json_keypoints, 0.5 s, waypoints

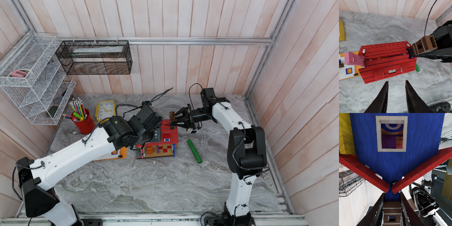R 372 -87 222, -6 96 -26, -100 -6 1, 29. L 294 -4 252, 58 -24 -78, -13 -97 20, 35. Camera -124 -62 877, 64 -1 -77, -1 -100 0
{"right": {"points": [379.3, -202.3, 253.0, 396.2, -85.1, 222.1, 347.7, -88.0, 222.5]}, "left": {"points": [224.3, 24.4, 345.3, 290.5, -30.9, 257.5, 297.5, 22.0, 246.4]}}

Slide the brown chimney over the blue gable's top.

{"right": {"points": [379.9, -202.7, 237.8, 390.9, -85.5, 208.0, 353.8, -87.8, 208.5]}, "left": {"points": [224.0, 23.7, 345.0, 290.6, -30.7, 257.0, 297.1, 22.0, 246.0]}}
